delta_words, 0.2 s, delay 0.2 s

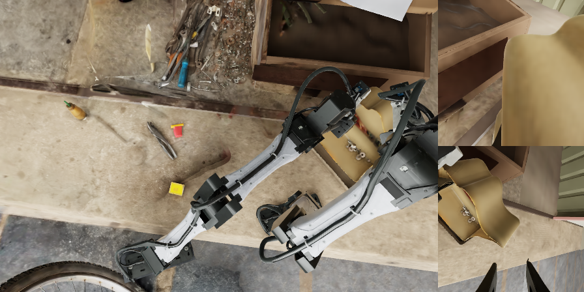R 406 575 190, 56 70 43, 77 -63 2, 30. L 363 757 327, 75 49 45, 57 -13 -81, 4. Camera 972, 0 96 28, 100 0 0

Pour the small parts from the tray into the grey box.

R right 0 tipaway 0 close 1 L left 8 up 4 near 2 tipaway 6 tipright 8 close 4
